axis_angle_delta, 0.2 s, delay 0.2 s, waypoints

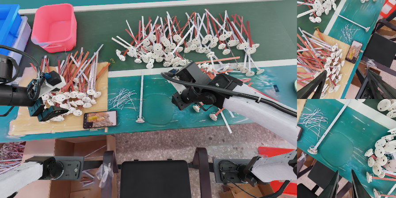R 284 -109 122, 24 30 -93, 59 -80 -11, 26. L 239 321 218, 25 -46 -85, -86 -50 1, 91. Camera 49 3 708, 37 1 -93, 2 -100 0

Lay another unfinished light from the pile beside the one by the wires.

right position: 3.1 -6.0 2.0; rotation: 0.03 0.07 -1.00 22.4; gripper: 2.7
left position: 0.0 0.0 -0.1; rotation: 0.38 -0.93 -0.04 0.4; gripper: 9.2
